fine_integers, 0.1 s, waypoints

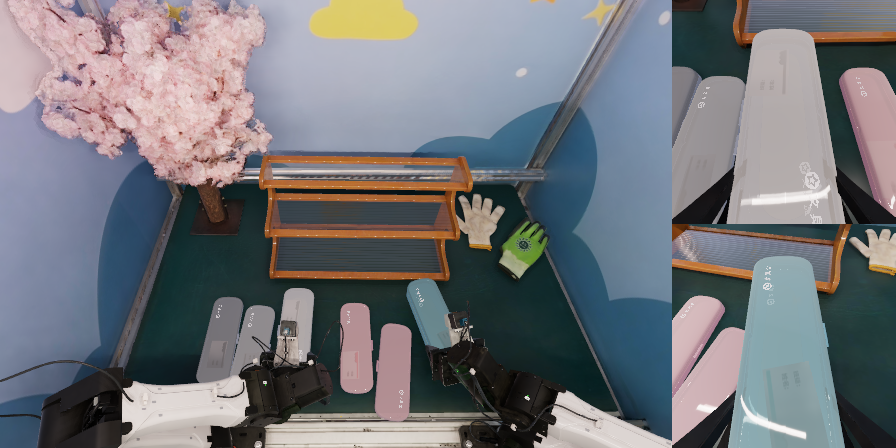R 184 -191 68, 73 17 -67, 22 -98 -2, 71. L 169 155 50, 73 -6 -68, -6 -100 1, 71. Camera -117 72 877, 63 -2 -78, -1 -100 2
18356,-19067,6838,-27602,-2894,-12323,7091,16906,15489,4991,28458,-820,12370,7100

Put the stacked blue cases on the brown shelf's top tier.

20535,-17620,12266,-26729,-6307,-12129,3052,17390,12342,5989,27752,-3741,12102,3082
